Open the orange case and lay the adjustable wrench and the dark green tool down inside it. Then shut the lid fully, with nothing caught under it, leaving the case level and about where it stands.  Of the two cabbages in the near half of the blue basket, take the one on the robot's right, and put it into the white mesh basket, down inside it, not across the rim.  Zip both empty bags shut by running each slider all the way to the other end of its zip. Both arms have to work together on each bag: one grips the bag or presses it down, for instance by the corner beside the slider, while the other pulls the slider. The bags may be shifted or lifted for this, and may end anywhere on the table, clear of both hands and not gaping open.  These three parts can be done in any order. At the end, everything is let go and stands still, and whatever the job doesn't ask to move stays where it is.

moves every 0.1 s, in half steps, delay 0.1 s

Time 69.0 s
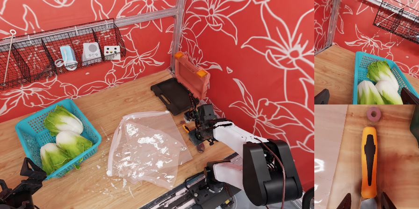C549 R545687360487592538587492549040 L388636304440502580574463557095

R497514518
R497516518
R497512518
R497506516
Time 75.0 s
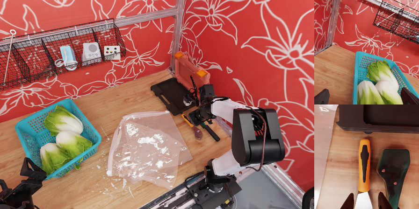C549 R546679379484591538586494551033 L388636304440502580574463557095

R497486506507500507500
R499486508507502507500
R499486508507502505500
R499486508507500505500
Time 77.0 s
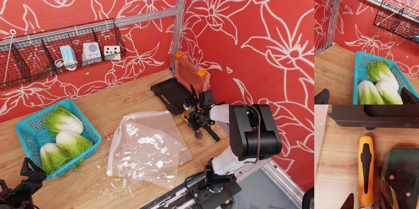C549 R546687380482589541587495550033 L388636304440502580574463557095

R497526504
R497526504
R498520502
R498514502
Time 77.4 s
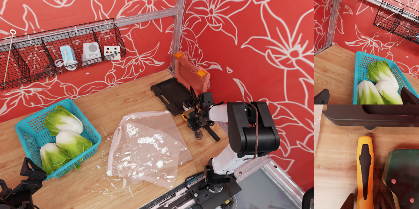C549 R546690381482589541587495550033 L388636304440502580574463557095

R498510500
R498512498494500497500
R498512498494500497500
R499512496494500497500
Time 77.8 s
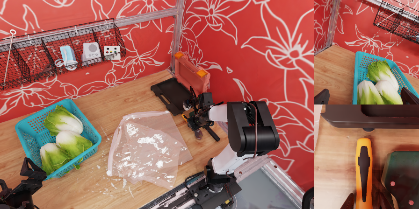C549 R545690381481589541587495549033 L388636304440502580574463557095

R500508498
R500508498
R501506496
R503506496
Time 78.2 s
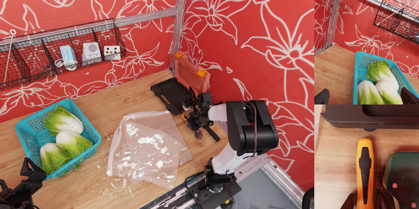C549 R545690382482589541587495550033 L388636304440502580574463557095

R503506494
R503506493
R501506492
R501506492
R501506492496500499466
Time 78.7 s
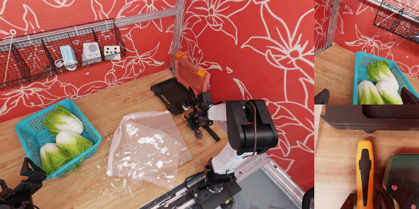C549 R545690382482589541587495550033 L388636304440502580574463557095

R501506492496500499466
R505506493496500499480
R505506493496500499479
R505506493496500499479
R510500481
R516496470
R520486461
R523476455
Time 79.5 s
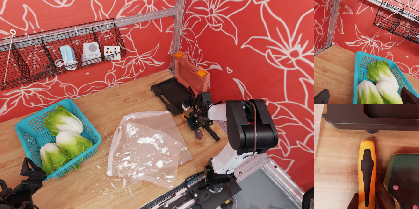C549 R546690380482590540587496550021 L388636304440502580574463557095

R517454464
R510432481
R504410499508498501490
R503392517514498503490
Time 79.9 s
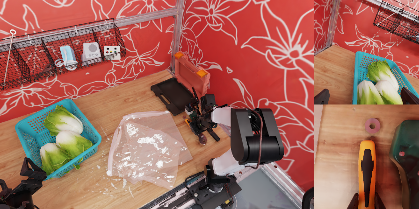C549 R548688371483594531587499550021 L388636304440502580574463557095

R503382529520498502490
R501386527518498503490
R500414520516498503490
R501438516516498503490
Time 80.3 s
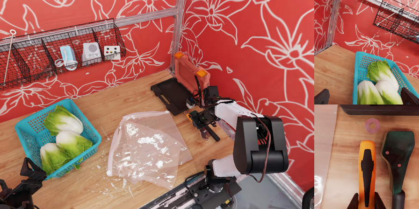C549 R548676373484593533587498550021 L388636304440502580574463557095

R501454516516498503490
R500456520518498503490
R501454529522500504490
R500452533524500504490
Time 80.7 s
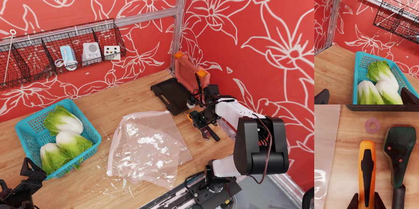C549 R548676371484594530587499550021 L388636304440502580574463557095

R498456532524500504490
R495466528518498503490
R495482517511498504490
R496494509
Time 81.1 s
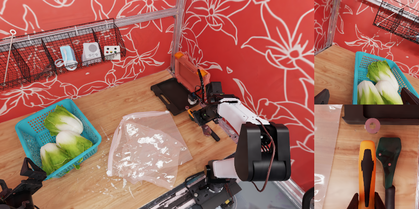C549 R549670374483591538587495549021 L388636304440502580574463557095

R497500506
hold
hold
hold
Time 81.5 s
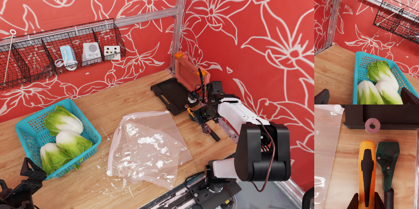C549 R548670375482590540587496550021 L388636304440502580574463557095

R498504498
R501504496
R501504496
R501504496
R499504496
R501504496
R494504523501498494490
R487504548502496490490
R484502576505496487490
R482494596509496483490
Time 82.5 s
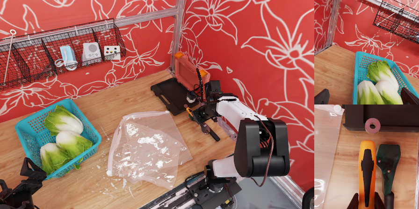C549 R546672379483591537585495552021 L388636304440502580574463557095

R489488592513500484490
R489488593515502483490
R489492593514502480490
R488494585512502482490
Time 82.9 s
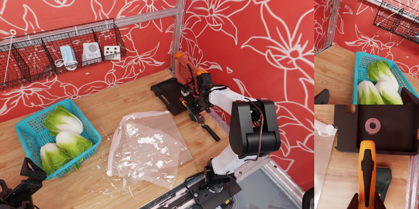C549 R543671392487590541583487555021 L388636304440502580574463557095

R489494590512500482490
R491492592514500482490
R490492586512500482490
R487496589512500482490
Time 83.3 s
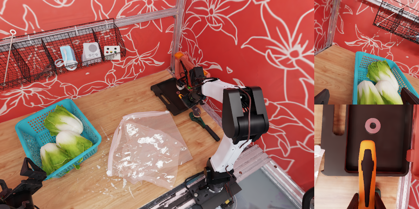C549 R540671406492589545581479555021 L388636304440502580574463557095

R487496591512500482490
R491498582509500483490
R490500584508500487490
R490500586506500489490
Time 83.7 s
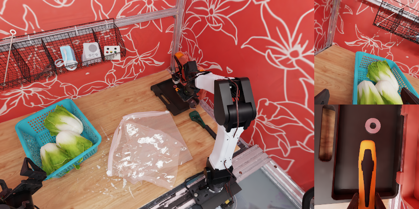C549 R538671419495588548579474555021 L388636304440502580574463557095

R490500573504500491490
R488506573501502492490
R489510571498502491490
R489512559498502491490
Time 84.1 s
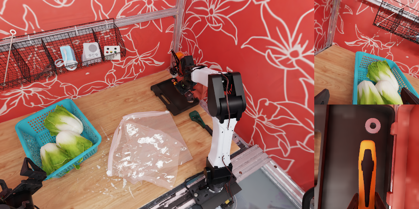C549 R536671430496587550579473555021 L388636304440502580574463557095

R491526557498502491490
R495538548496502491490
R497534538498500491490
R504544521498502491490
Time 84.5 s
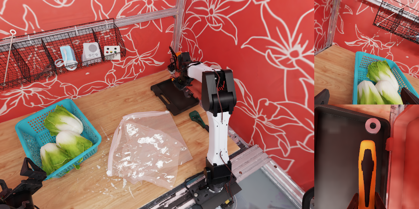C549 R534675439496587549579473555021 L388636304440502580574463557095

R509544506500502492490
R511546506501502494490
R511544504499502494490
R510546502499502494490
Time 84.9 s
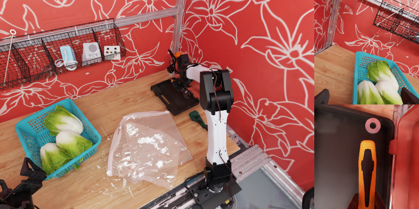C549 R534678439496587549579473555021 L388636304440502580574463557095

R507544503499502494490
R507542503501502494490
R507536503499502494490
R508536501499502494490
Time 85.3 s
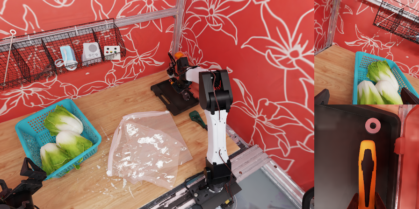C549 R534682439496587549579473555021 L388636304440502580574463557095

R507536503499502494490
R508540501499502494490
R508542501499502494490
R508538500497502493490
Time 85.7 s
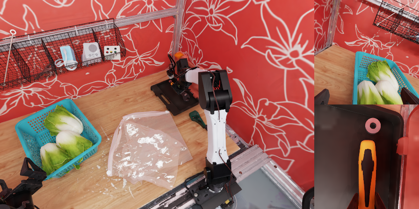C549 R534684440496587549579472555021 L388636304440502580574463557095

R510530500499502494490
R510524502499502494490
R510522502499502494490
R510520502499502494490
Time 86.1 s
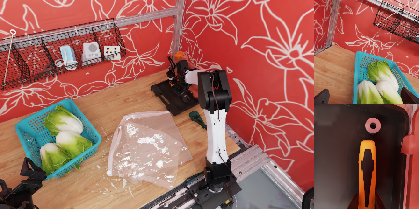C549 R534685440496587549578472555021 L388636304440502580574463557095

R510520502499502494490
R508518500499502494490
R507514497499502494490
R507508497
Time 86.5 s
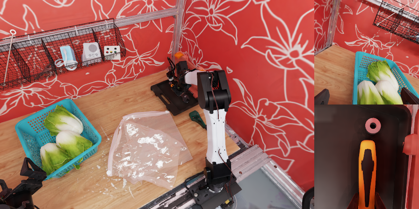C549 R535687440498587549578471555021 L388636304440502580574463557095

hold
hold
hold
R498502498
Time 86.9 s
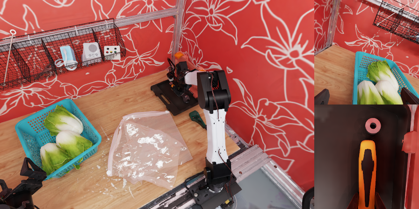C549 R535687440499587550578470555021 L388636304440502580574463557095

R498504498
R498502498
R498504498
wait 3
R500496498498500502517
R500488498498500502517
R500464498498500502516
R498436498
